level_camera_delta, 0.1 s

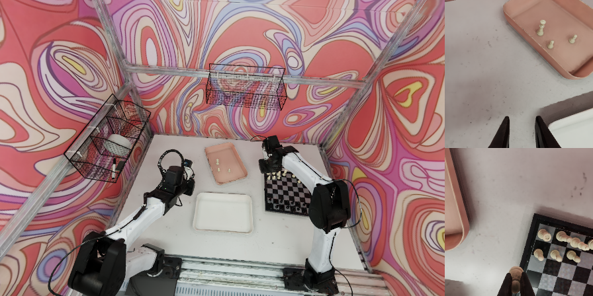R 241 768 523, -3 93 35, 99 -1 13, 9. L -133 748 440, 24 66 71, 95 0 -32, 22. Camera 882, 2 76 65, 100 -3 0

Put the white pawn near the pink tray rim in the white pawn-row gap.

R543495496503504502496 L500500500500500500501
